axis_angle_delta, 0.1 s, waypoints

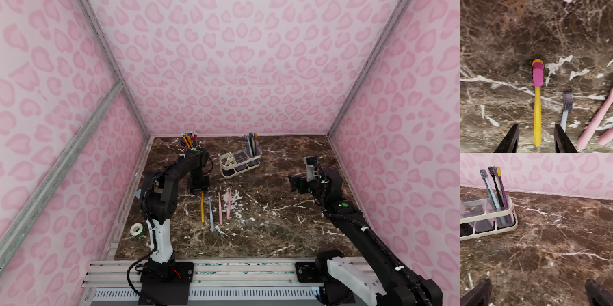R 327 -243 204, 86 18 -48, 20 -98 0, 92. L 320 199 51, -18 -2 -98, 11 -99 0, 35. Camera -112 51 889, 63 0 -77, 0 -100 -1

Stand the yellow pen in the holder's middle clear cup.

right position: 0.0 -0.1 0.0; rotation: -0.11 -0.84 0.53 0.6; gripper: 9.2
left position: -0.4 -0.2 -1.2; rotation: 0.66 0.75 -0.08 0.4; gripper: 3.4
